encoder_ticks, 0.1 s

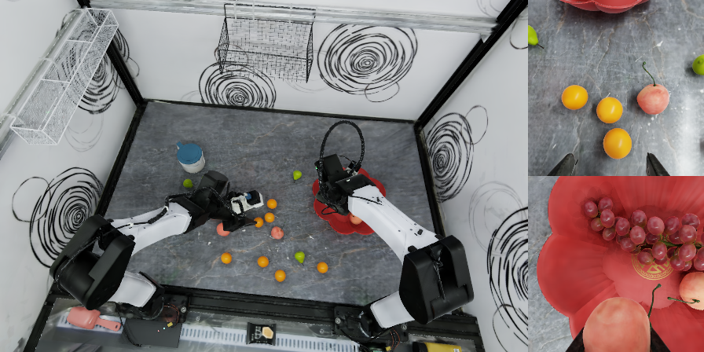R joints 26 95 65 -44 17 52, 335 -197 101, 36 -16 -92, -48 -88 -4, 36. L joints -28 88 39 -2 33 35, 265 56 83, 20 -73 -66, -97 -25 -1, 52. Camera -38 4 896, 48 3 -88, 9 -100 2
2344,3128,2790,1543,2242,2644,36,1725,3048,2494,2023,2429,2445,52

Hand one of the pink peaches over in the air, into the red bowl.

2317,3145,2751,1577,2272,2630,22,1723,3063,2481,2032,2420,2448,52
